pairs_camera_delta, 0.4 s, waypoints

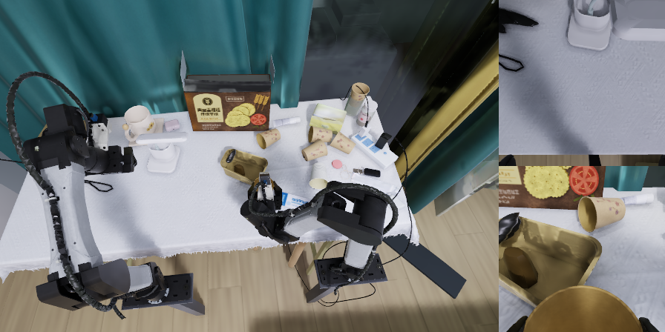R 50 66 930, -2 -65 76, 100 -6 -2, 70. L -354 -5 715, -1 8 100, 99 -10 2, 93. Camera 914, -2 -53 -84

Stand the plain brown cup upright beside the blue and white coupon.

R: position x=+4 y=-3 z=-1 rotation rx=+1.5 ry=+0.2 rz=+2.2 grip=-2
